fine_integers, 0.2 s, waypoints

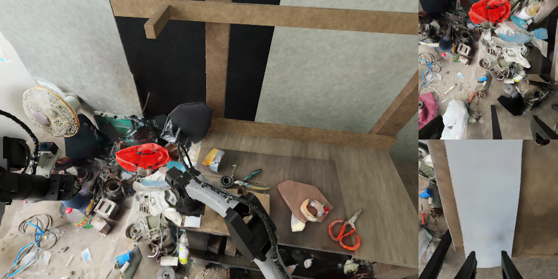R 313 0 31, -2 -1 -100, -13 -99 1, 28. L 277 354 310, 48 0 -88, -1 -100 0, 93. Camera -41 -60 874, 66 -1 -75, -1 -100 0
31300,-46,3139,31206,-2077,-223,2836,27652,35431,31035,30441,-97,7758,9320

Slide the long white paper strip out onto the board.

31467,-146,714,31213,-1814,-122,2766,27646,35427,31039,30439,-97,7757,9320
